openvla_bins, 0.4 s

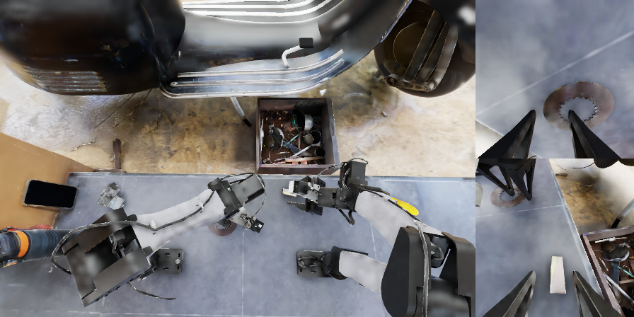R 176 114 751, -74 3 68, 21 -94 27, 55. L -32 162 748, -1 30 95, -51 82 -26, 49. Camera 775, -1 -30 -95

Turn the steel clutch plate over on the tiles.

128 124 114 127 128 128 156 128 128 128 128 128 128 93
